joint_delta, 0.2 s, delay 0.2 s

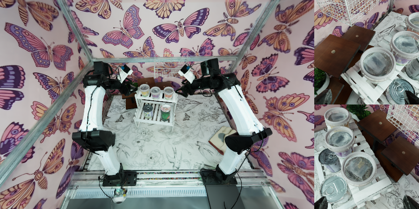R joints 21 109 134 -66 -26 -25, 418 -72 396, 48 66 -58, 83 -56 6, 86. L joints 4 111 133 -70 46 43, 453 221 388, 53 -69 -50, -82 -57 -7, 84. Camera -51 69 803, 64 0 -77, -1 -100 -1

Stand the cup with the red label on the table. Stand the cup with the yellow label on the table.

R496519503476472497501 L503523505461522511501
